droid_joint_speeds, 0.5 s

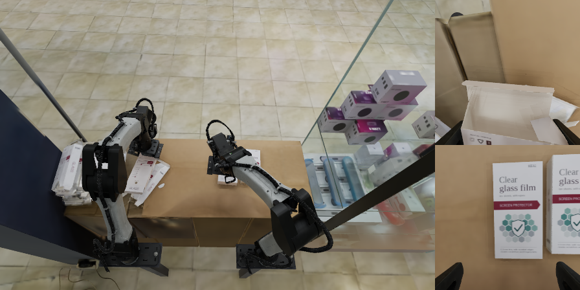R joints 32 85 62 -47 12 35, 297 -95 110, 39 0 -92, -9 -100 -4, 93. L joints -3 114 87 -62 -2 5, 376 230 57, 2 3 -100, -14 -99 -4, 81. Camera -129 -47 943, 54 -1 -84, 1 -100 2

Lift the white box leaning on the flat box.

[-0.03, -0.03, 0.01, -0.04, -0.04, -0.03, 0.00, 0.01, -0.03, 0.02, -0.04, 0.08, -0.01, 0.16]
